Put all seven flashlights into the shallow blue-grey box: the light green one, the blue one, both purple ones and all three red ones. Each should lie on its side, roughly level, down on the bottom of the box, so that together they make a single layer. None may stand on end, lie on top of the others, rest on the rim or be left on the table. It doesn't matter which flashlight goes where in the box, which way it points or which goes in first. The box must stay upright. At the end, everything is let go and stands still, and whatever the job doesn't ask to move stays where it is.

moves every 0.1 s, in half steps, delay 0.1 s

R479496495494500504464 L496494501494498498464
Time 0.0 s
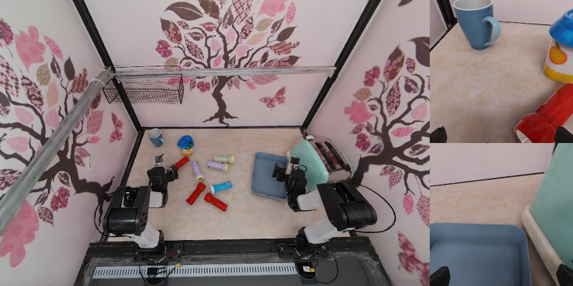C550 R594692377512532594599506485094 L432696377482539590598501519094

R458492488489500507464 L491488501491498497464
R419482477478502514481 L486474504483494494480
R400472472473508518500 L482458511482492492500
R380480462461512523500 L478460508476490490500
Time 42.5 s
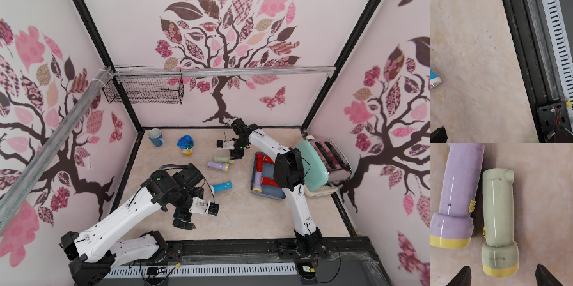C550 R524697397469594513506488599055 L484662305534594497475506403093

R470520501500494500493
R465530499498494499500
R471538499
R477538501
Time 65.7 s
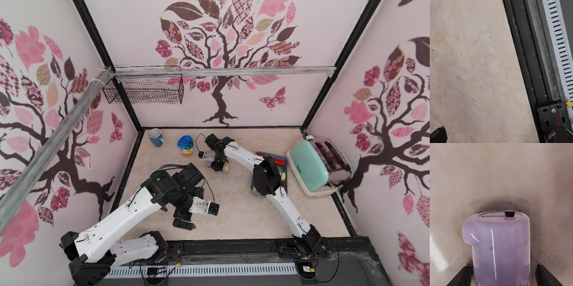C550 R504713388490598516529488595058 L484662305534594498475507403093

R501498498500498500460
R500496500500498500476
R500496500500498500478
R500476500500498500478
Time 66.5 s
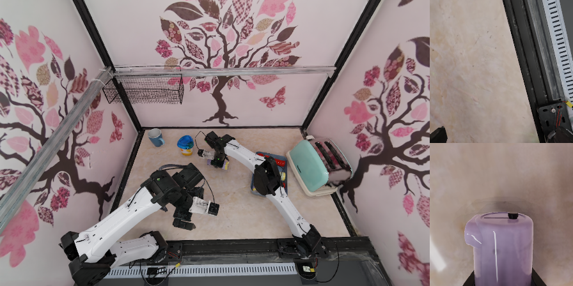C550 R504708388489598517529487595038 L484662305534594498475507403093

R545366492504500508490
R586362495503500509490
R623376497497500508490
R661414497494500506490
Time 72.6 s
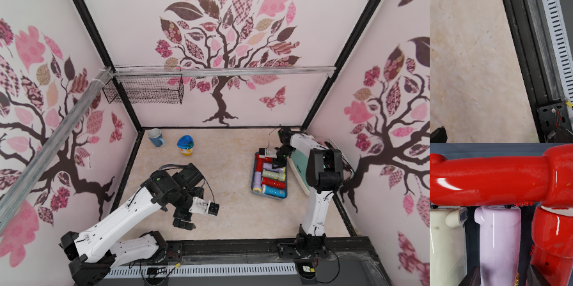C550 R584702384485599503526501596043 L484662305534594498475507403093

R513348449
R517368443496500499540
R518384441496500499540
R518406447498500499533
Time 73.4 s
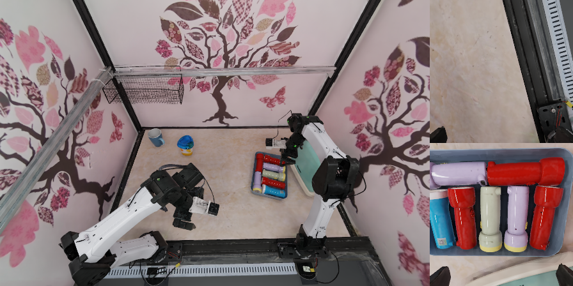C550 R585676376485599500526504596094 L484662305534594498475507403093

R510466489
R510466491506498500500
R511466493509498499500
R508468494509500499500
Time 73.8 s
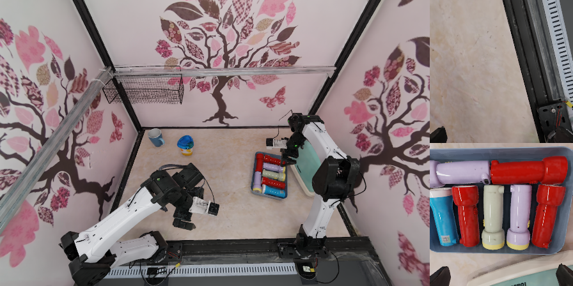C550 R586675375485599499526505596094 L484662305534594498475507403093

R506476496506500500500
R503488499
hold
R500506500
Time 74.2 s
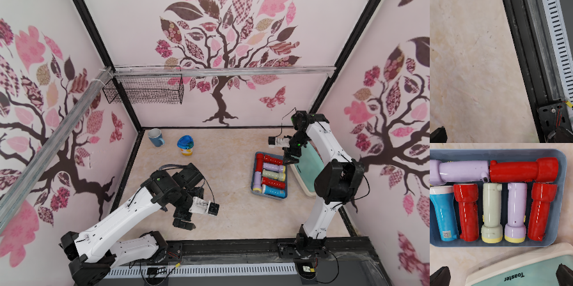C550 R587671374485599503526501597094 L484662305534594498475507403093

R500506500
R500506500
R499506502
R499506502
R500506500
R500506500
R499506502
R500506500
R500506500
R500506500
R500506500
R500506500
R500506500
R500506500
R499504502
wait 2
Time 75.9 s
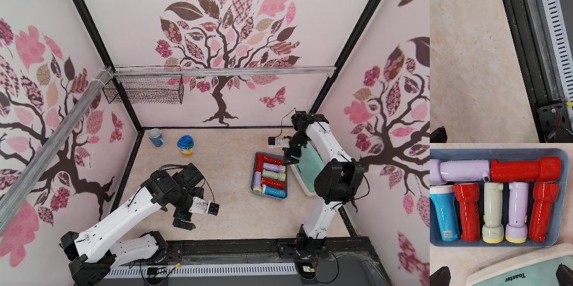C550 R587672374485599502526502597094 L484662305534594498475507403093

hold
hold
hold
hold
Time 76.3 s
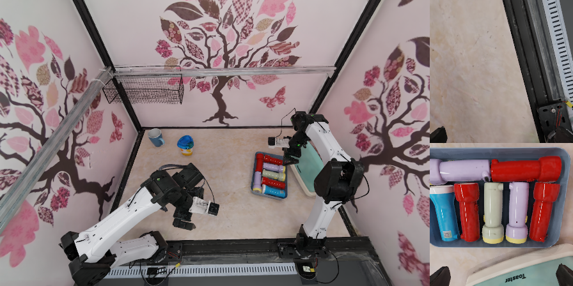C550 R587672374485599502526502597094 L484662305534594498475507403093

done
